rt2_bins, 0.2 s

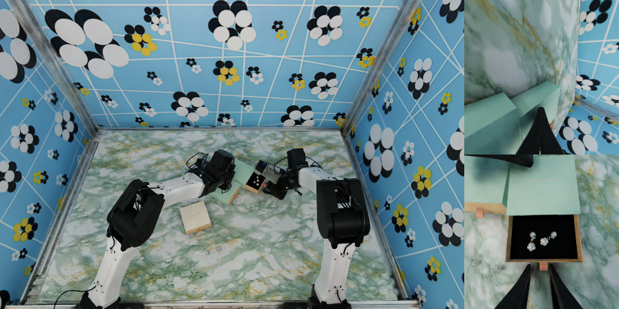R 427 -193 16, 27 51 -82, 86 -51 -3, 28. L 485 -51 47, 65 -33 -68, 59 -34 73, 0. Camera -86 -48 905, 61 -1 -80, 0 -100 1

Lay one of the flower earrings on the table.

0 127 125 131 127 129 128 176 128 128 128 128 128 128 255
